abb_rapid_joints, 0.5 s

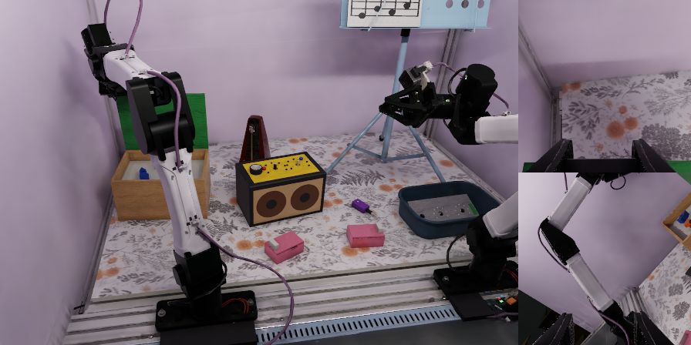R joints 2 63 37 47 -82 72, 237 -129 345, 11 99 4, 62 -3 -78, 30. L joints 26 110 112 -38 27 18, 514 467 314, 84 -10 -53, -11 -99 0, 30. Camera -568 289 688, 84 -13 -52, -15 -99 1
T_ROB_R: MoveAbsJ [2.1,63.1,37.1,46.8,-81.9,71.9], vmax, fine, tool0;
T_ROB_R: g_MoveTo 29.6;
T_ROB_L: MoveAbsJ [25.8,109.6,112.0,-38.4,27.2,18.2], vmax, fine, tool0;
T_ROB_L: g_MoveTo 30.0;

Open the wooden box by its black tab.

T_ROB_R: g_MoveTo 30.0;
T_ROB_L: MoveAbsJ [24.2,114.5,116.4,-33.7,26.6,15.2], vmax, fine, tool0;
T_ROB_L: g_MoveTo 26.0;
